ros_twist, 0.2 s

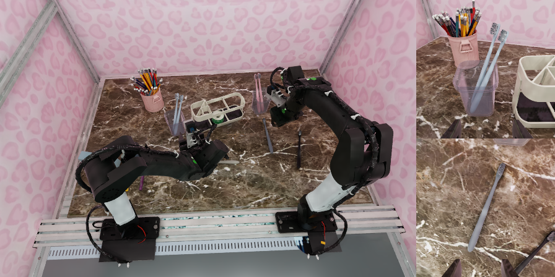R 338 -242 135, 24 12 -96, 39 -92 -1, 35. L 306 98 126, 92 33 -20, 33 -94 -3, 46. Camera -176 21 847, 53 0 -85, -4 -100 -2

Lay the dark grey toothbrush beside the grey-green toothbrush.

right_twist: {linear: {x: -0.006, y: 0.011, z: -0.064}, angular: {x: 0.03, y: 0.00, z: -0.21}}
right_gripper: {position: 0.036}
left_twist: {linear: {x: -0.017, y: 0.101, z: 0.037}, angular: {x: -0.01, y: 0.00, z: 0.02}}
left_gripper: {position: 0.045}
